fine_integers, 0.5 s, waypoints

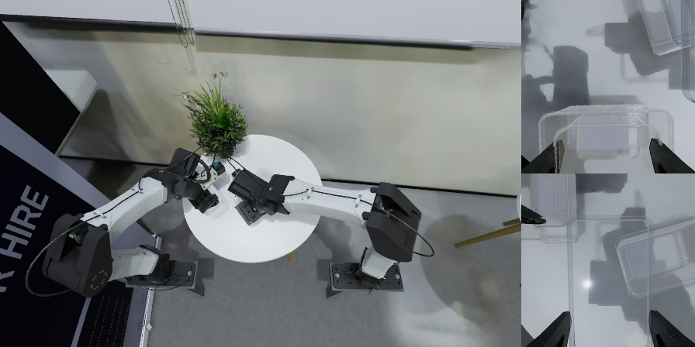R 191 31 98, 30 25 -92, 65 -76 1, 71. L 240 180 67, 26 -31 -91, -76 -65 0, 77. Camera -132 -14 886, 48 3 -87, 2 -100 -2
19076,3057,9781,-27714,-10359,-5677,7124,24027,17959,6731,26443,-12152,5606,7667

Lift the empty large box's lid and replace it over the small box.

19147,3029,9780,-27660,-10486,-5641,6584,23961,18022,5085,26522,-12144,5434,7088
